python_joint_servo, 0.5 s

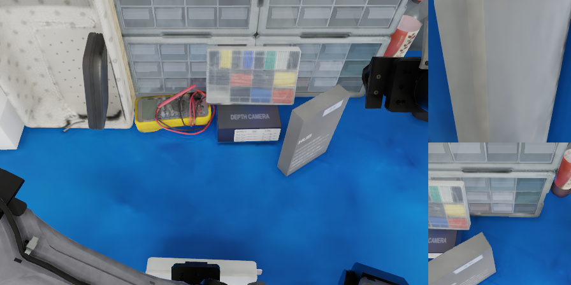R joints -20 51 65 -49 -17 -11, 273 -274 317, 84 1 -55, 0 -100 -1, 92. L joints -106 85 49 -67 -36 -18, 50 24 91, 62 1 -78, -78 3 -62, 35. Camera -126 3 704, 58 -1 -81, -1 -100 1
right.servo_j([-0.357, 0.881, 1.141, -0.857, -0.289, -0.186])
right.gripper.move(0.092)
left.servo_j([-1.853, 1.478, 0.862, -1.163, -0.626, -0.316])
left.gripper.move(0.035)

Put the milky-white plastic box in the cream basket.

left.servo_j([-1.842, 1.453, 0.881, -1.186, -0.630, -0.293])
left.gripper.move(0.041)
